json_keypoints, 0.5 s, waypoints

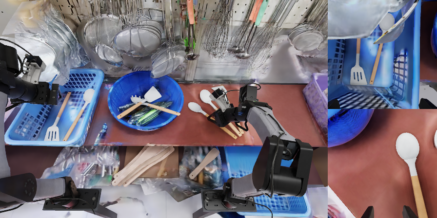R 327 -266 110, 40 50 -77, 62 -76 -17, 36. L 276 359 306, 48 2 -87, 0 -100 -3, 92. Camera -119 -38 825, 56 -1 -83, 1 -100 2
{"right": {"points": [279.4, -325.7, 201.9, 310.1, -244.5, 114.6, 344.7, -287.1, 104.8]}, "left": {"points": [217.6, 356.2, 411.0, 276.0, 303.2, 304.6, 275.5, 415.1, 307.5]}}

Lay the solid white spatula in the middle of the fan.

{"right": {"points": [290.4, -161.8, 304.4, 339.4, -93.8, 214.1, 340.5, -145.6, 193.0]}, "left": {"points": [217.5, 356.2, 411.1, 275.8, 303.1, 304.7, 275.4, 415.1, 307.6]}}
